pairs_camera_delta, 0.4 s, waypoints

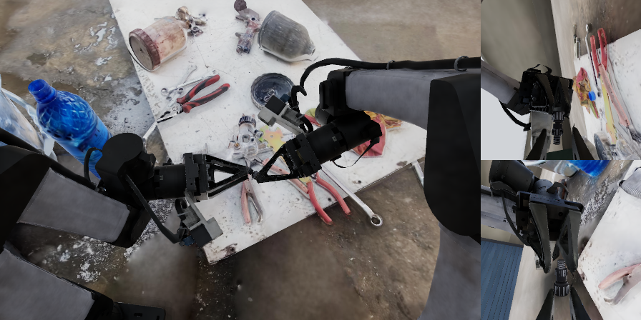R 40 28 487, -88 46 10, 13 2 99, 14. L 0 24 490, 99 -10 9, -5 33 94, 23. Camera 562, -5 -46 -88

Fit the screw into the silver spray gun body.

R: position x=+6 y=+4 z=+0 rotation rx=-1.4 ry=+1.1 rz=+0.0 grip=-14 | L: position x=-43 y=-31 z=+17 rotation rx=-23.7 ry=-11.6 rz=-9.6 grip=+19
